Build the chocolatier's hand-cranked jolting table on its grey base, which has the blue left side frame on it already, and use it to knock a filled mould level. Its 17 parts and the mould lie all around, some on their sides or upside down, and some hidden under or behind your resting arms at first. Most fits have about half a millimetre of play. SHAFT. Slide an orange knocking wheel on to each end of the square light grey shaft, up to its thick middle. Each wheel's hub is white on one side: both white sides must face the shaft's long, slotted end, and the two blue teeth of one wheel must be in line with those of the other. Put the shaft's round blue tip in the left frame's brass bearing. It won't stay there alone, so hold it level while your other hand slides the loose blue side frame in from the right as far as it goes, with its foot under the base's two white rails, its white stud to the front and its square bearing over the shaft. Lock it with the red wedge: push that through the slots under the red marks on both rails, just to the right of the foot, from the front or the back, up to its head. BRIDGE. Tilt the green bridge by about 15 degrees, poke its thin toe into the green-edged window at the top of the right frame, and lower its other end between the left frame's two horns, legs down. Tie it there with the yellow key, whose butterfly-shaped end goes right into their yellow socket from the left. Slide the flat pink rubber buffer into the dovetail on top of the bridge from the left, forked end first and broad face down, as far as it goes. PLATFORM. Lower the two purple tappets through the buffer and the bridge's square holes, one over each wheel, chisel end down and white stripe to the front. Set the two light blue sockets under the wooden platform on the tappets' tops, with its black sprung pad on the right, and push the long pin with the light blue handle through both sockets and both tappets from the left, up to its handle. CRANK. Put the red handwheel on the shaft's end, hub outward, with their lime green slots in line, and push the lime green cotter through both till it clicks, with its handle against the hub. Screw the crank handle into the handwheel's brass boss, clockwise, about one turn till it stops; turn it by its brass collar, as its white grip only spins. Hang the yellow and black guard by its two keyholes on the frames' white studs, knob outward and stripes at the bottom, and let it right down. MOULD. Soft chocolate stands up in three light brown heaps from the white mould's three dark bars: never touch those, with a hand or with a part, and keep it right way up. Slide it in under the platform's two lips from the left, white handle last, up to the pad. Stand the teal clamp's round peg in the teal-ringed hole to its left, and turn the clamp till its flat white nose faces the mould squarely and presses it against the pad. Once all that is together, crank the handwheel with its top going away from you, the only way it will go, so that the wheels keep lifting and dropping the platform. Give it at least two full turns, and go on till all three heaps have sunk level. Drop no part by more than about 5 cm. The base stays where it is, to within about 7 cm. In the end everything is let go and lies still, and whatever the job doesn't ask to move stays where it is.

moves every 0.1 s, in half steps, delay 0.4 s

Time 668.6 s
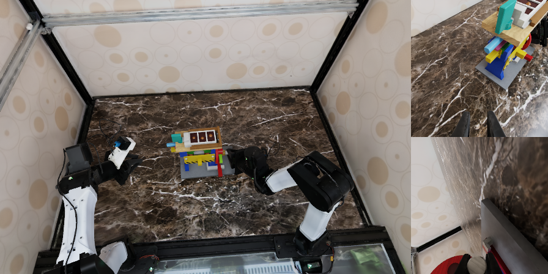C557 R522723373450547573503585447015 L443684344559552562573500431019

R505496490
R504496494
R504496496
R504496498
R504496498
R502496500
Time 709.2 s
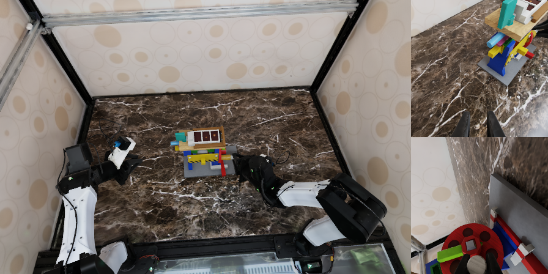C557 R527712362456544578500587451015 L443684344559552562573500431019

R461392535524494524500
R463390538526494524500
R463388540526494524500
R465390542526494524500
R465390544526494524500
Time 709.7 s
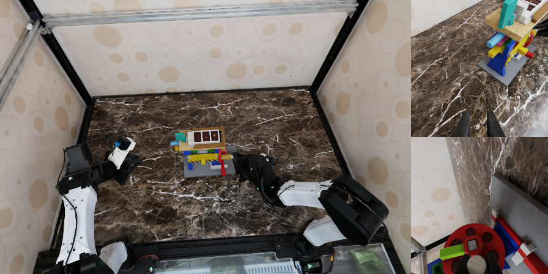C557 R527712363457546578501586450015 L443684344559552562573500431019

R467398542525494522500
R469408540521494517500
R471416538519492515500
R471424538517492515500
R475416548523496516500
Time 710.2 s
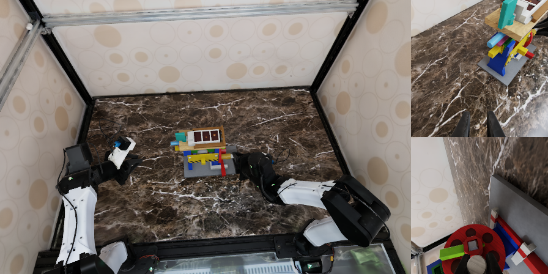C557 R527712363457548576502585447015 L443684344559552562573500431019

R476406558527500518500
R478412561525500516500
R480420561523500514500
R480424561523502514500
R482428563523502514500
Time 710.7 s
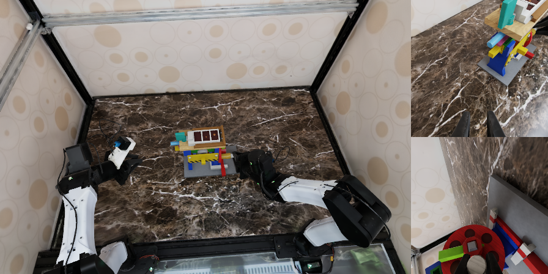C557 R527712364456551574504584445015 L443684344559552562573500431019

R483436565521502512500
R483444565519502511500
R486450563519502509500
R486452563519502509500
R486440563521504512500
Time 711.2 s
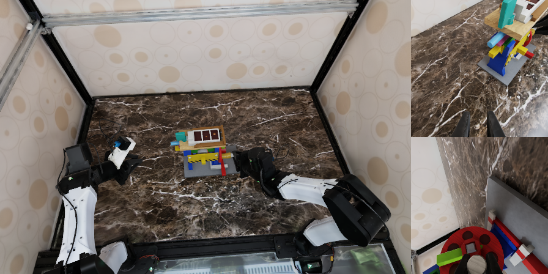C557 R527713365456553572506582443015 L443684344559552562573500431019

R484436563523502512500
R480442563523500512500
R476440562523498514500
R472438560523498514500
R468436556525496516500
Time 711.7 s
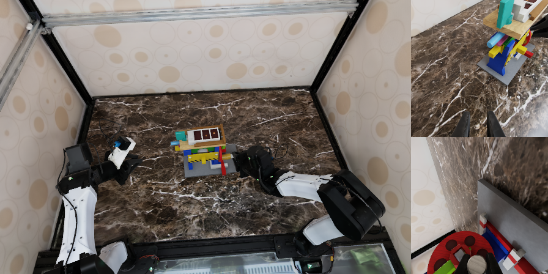C557 R527716366456557569508579440015 L443684344559552562573500431019

R466434554525496518500
R466434552525496518500
R466434552525496518500
R466432552525496518500
R466432550525496518500
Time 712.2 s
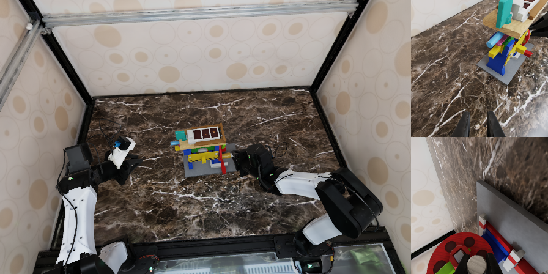C557 R527716367456557569508579440015 L443684344559552562573500431019

R466434550523496516500
R466434550523496516500
R466432550523496518500
R466432550523496518500
R464480505525494520500
R463524461527492522500
R456508465528492526500
R450488470520486523500
R449480478507482519500
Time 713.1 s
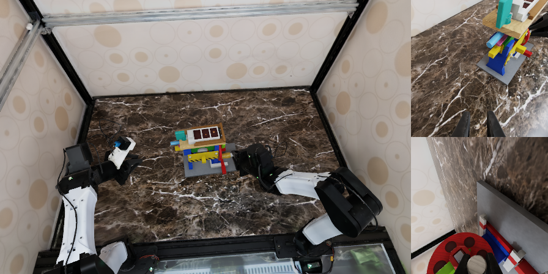C557 R527716367455553572506582443015 L443684344559552562573500431019

R449474478503480516500
R449470480503480516500
R449462480505480518500
R447456482507480521500
R447448484507480521500
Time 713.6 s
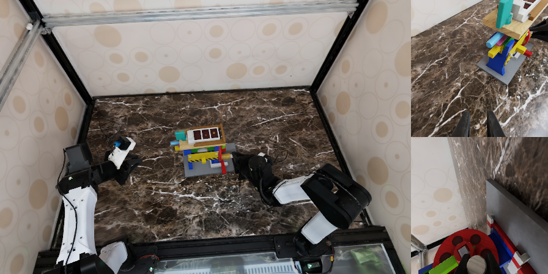C557 R527716366456541580500589454015 L443684344559552562573500431019

R447442484508482523500
R447438486510482523500
R447436488510482523500
R447432490512482525500
R446428492512482525500
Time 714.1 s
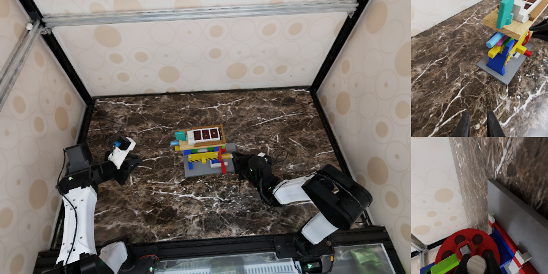C557 R527715366456540580499589455015 L443684344559552562573500431019

R446424494514482525500
R448422496514482525500
R448422496514482525500
R452430495510484523500
R454438495509484519500
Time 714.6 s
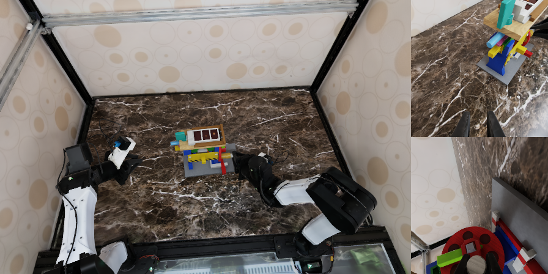C557 R527713365457540581498589455015 L443684344559552562573500431019

R461456489503484514500
R467474486497484508500
R471492480494484504500
R478510474488484497500
R477510478490484499500
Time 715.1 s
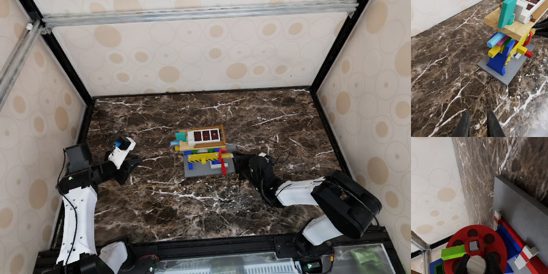C557 R527712364457541580498589454015 L443684344559552562573500431019

R477506482492486499500
R475504484494486500500
R475504484494486500500
R475504484494486502500
R475504484494486502500
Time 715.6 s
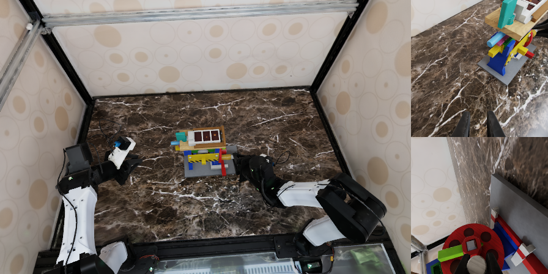C557 R527713363456544579500587451015 L443684344559552562573500431019

R475504484494486502500
R475504484494486500500
R470480492502486506500
R466458500507486511500
R459428513517488519500
R452400525524490526500
R454398527524490526500
R456394529524492524500
R458392531524492524500
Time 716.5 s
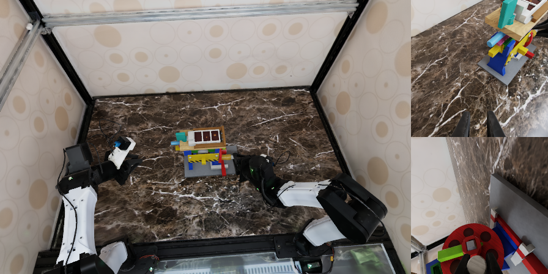C557 R527712363456544578500587451015 L443684344559552562573500431019

R459390535526492524500
R461390537526494524500
R463388540526494524500
R463388542526494524500
R463390544526494524500
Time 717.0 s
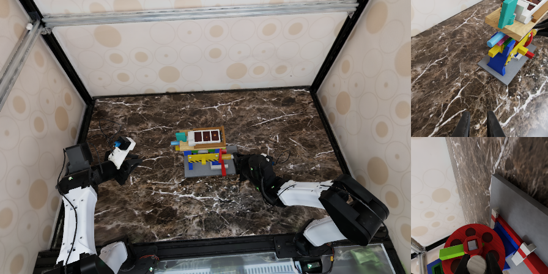C557 R527712363457546578501586449015 L443684344559552562573500431019

R465400542525492522500
R467410538521492517500
R467416538519492515500
R469422536517492515500
R471414546523494516500
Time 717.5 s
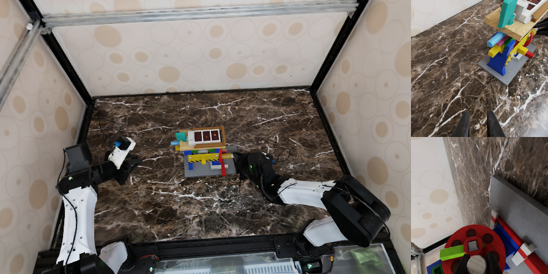C557 R527712363457548577502585447015 L443684344559552562573500431019

R474406556527498518500
R476412558525498516500
R478420559523498516500
R478426561523500514500
R480430563521500514500
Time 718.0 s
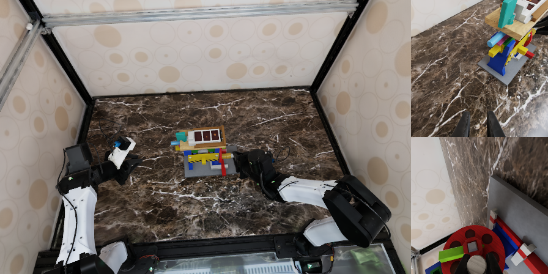C557 R527712364457551574504583445015 L443684344559552562573500431019

R482438563521502512500
R482444561519500511500
R484450561517502509500
R484452561517502509500
R484442561521502512500
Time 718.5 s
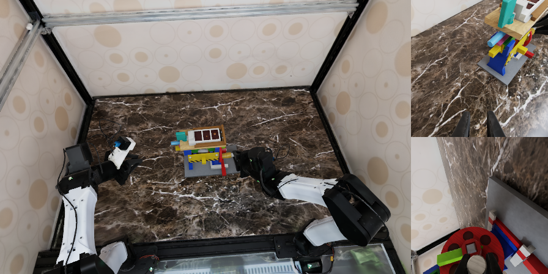C557 R527713365456553573506582443015 L443684344559552562573500431019

R482436563523500514500
R478440563523500514500
R474440562523498514500
R470438558523496516500
R466436556525496516500
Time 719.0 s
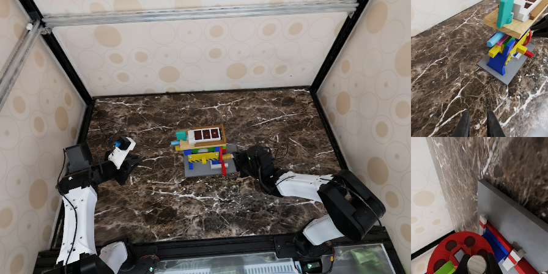C557 R527716366456557570508579440015 L443684344559552562573500431019

R464432554525494518500
R464432554525494518500
R464432552525494518500
R464432552525496518500
R464432550525496518500
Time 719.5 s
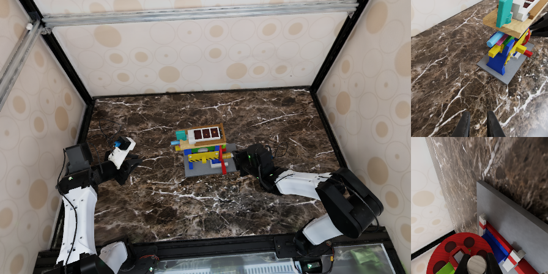C557 R527716367456557569508579440015 L443684344559552562573500431019

R464432550525496518500
R464432550525496518500
R464432550525496518500
R464432550525496518500
R464480505527494520500
R461526461527492522500
R456510465528492524500
R450492470519486521500
R450482476507480517500
R448476476503478516500
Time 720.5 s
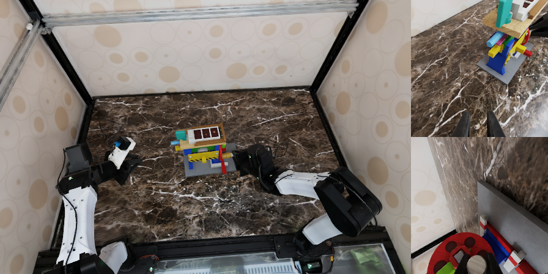C557 R527717367455547576502586449015 L443684344559552562573500431019

R447470480505478516500
R447462480505480518500
R445456482507480519500
R445448484509480521500
R445442486509480521500
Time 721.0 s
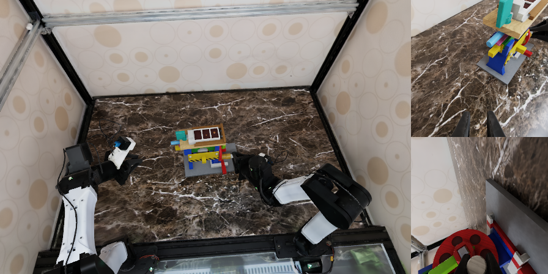C557 R527716366456541580499589454015 L443684344559552562573500431019

R445438486510480523500
R445432488512480523500
R445432490512480523500
R444428492512480525500
R444424494514482525500
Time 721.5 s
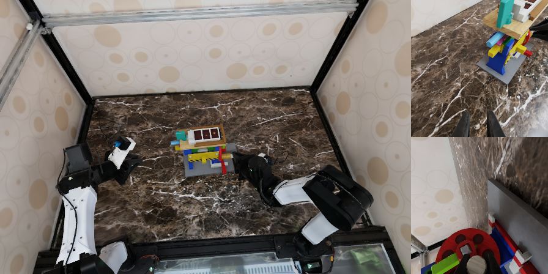C557 R527714366457540581498589455015 L443684344559552562573500431019

R446422496514482525500
R446420498514482525500
R450428497513482521500
R452434495511482519500
R459452489505482514500
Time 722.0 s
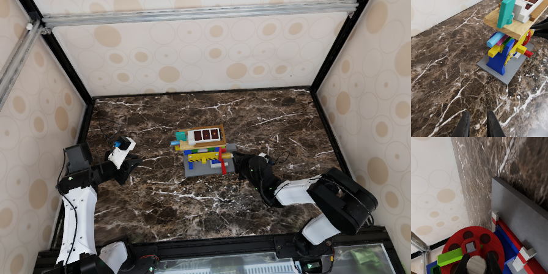C557 R527713365457540581498589455015 L443684344559552562573500431019

R465472484499482508500
R469490478494482504500
R476510474488484499500
R475510478490484499500
R475506480492484499500
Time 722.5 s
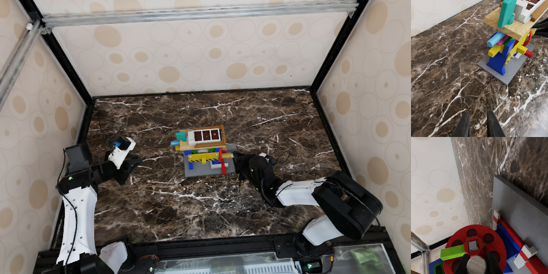C557 R527712364457542580499588453015 L443684344559552562573500431019

R473504482494484502500
R473504484494486502500
R473502484494486502500
R473502484494486502500
R473502484494486502500
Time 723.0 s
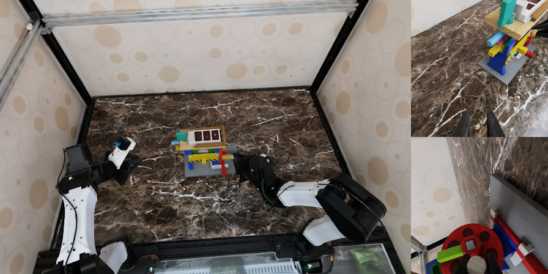C557 R527713363457544579500587451015 L443684344559552562573500431019

R475502484496486502500
R468480492502486506500
R464458499507486511500
R457428511517488519500
R450400523526490526500
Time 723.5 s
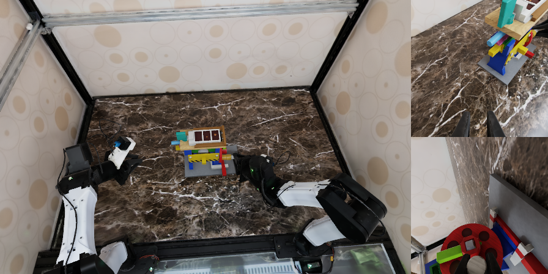C557 R527713363457544578500587451015 L443684344559552562573500431019

R452398527526490526500
R454394529524490526500
R456392531524492524500
R458390533524492524500
R459388537526492524500
R461388539526492524500
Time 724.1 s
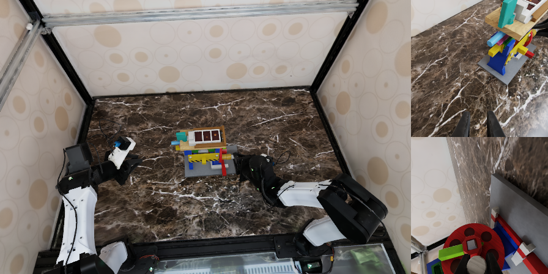C557 R527712363457544579500587451015 L443684344559552562573500431019

R461388541526492524500
R461390541526492524500
R463400540525492522500
R465408538521492517500
R467416538519492517500
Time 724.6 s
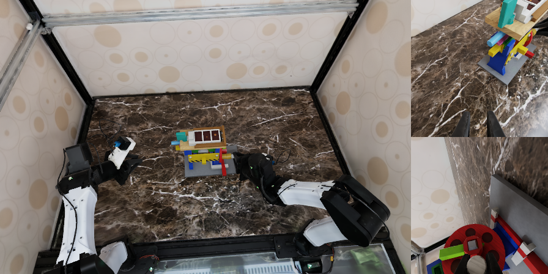C557 R527712363458547577501586448015 L443684344559552562573500431019

R467422536517490515500
R471414546523494516500
R472406556527496518500
R474412556525498516500
R476420558523498516500
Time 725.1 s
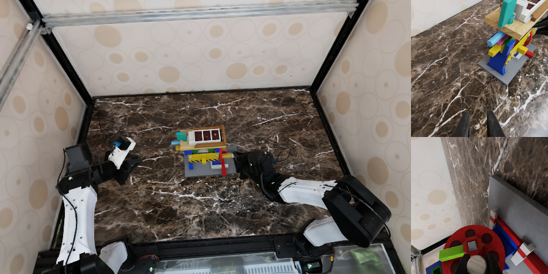C557 R527712364457550575503584446015 L443684344559552562573500431019

R478426559523500514500
R478430561521500514500
R480436561521500512500
R482444561519500511500
R482448561519500511500
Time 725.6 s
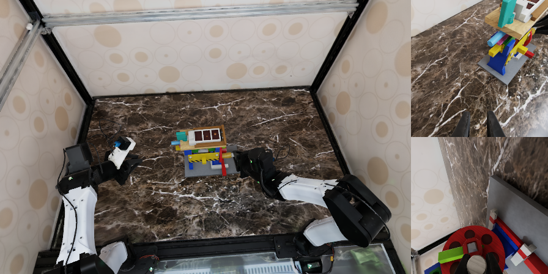C557 R527712365457552573505583444015 L443684344559552562573500431019

R482450561517500511500
R482444561521502512500
R480438561523500512500
R476440562523500512500
R472438562523498514500
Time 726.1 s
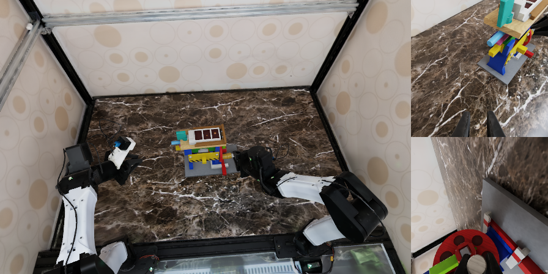C557 R527716366457557570507580440015 L443684344559552562573500431019

R468438558523496516500
R466434554525494518500
R462432551525494518500
R462432551525494518500
R462432551525494518500
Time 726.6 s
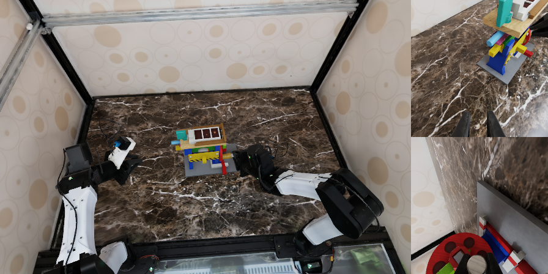C557 R527717367457557570508579440015 L443684344559552562573500431019

R462432551525494518500
R464432550525494518500
R464432550525494518500
R464432550525494518500
R464432550525496518500
R464432550525496518500
R463482507525494520500
R460534463525492520500
R458520465525492522500
R454504471515486519500
R452494473503480514500
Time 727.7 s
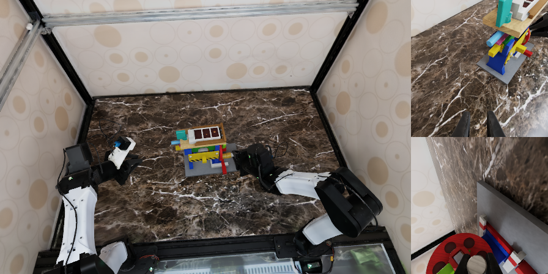C557 R527717367456556570507580441015 L443684344559552562573500431019

R448486474501476514500
R446478476503476514500
R445472478503476514500
R445464478505478516500
R445458480507478517500
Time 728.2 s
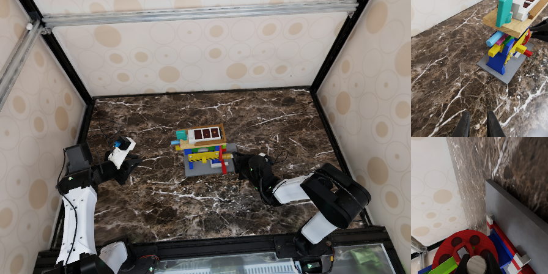C557 R527716366456541580498589454015 L443684344559552562573500431019

R445452482509478519500
R445446486509478521500
R445440486511478521500
R445434488513480521500
R445432490512480523500
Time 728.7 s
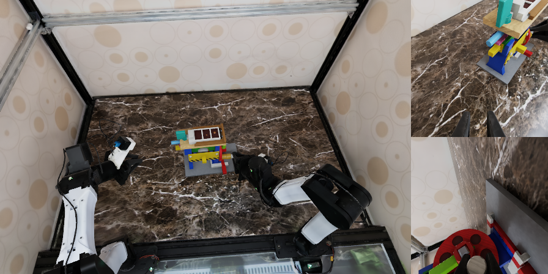C557 R527716366457541581498589454015 L443684344559552562573500431019

R444430492512480523500
R444426494514480523500
R444422496514482523500
R444422498514482523500
R444420498514482523500
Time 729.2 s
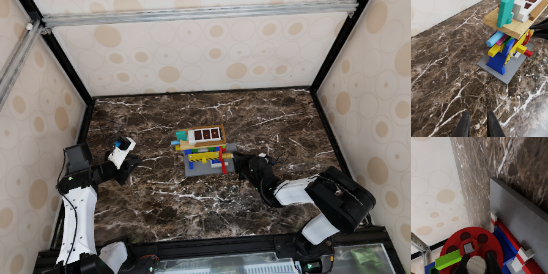C557 R527714365457540581497589455015 L443684344559552562573500431019

R448428496513482521500
R452434495511482519500
R457452489505482514500
R463472483499482508500
R469490480494482504500
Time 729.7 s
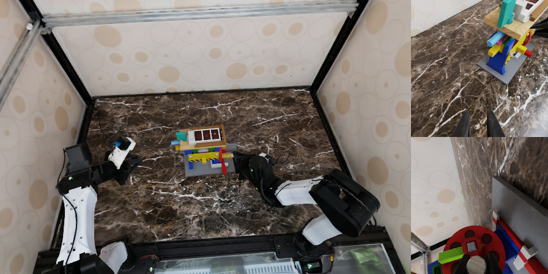C557 R527713365457541581498589454015 L443684344559552562573500431019

R476508474490482499500
R473508478490484499500
R473506480492484499500
R473504482494484500500
R473502484496484502500
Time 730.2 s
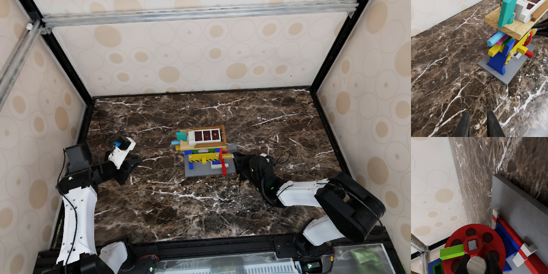C557 R527712363457543579499588452015 L443684344559552562573500431019

R473502484496484502500
R473502484496484502500
R473502484496484502500
R473502484496484502500
R467480492502484506500
R462456499507486513500
R455428511517488519500
R450400523526488526500
R452398525526490526500
R454394527524490524500
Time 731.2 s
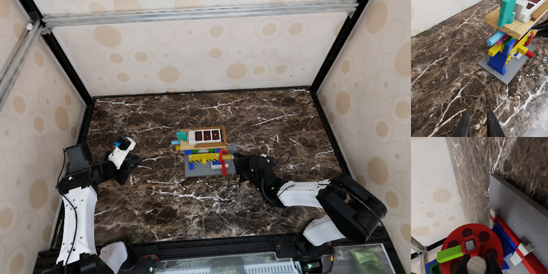C557 R527713363457544579499587451015 L443684344559552562573500431019

R456392529524490524500
R458390533524492524500
R459390535526492524500
R461390539526492524500
R461390541526492524500
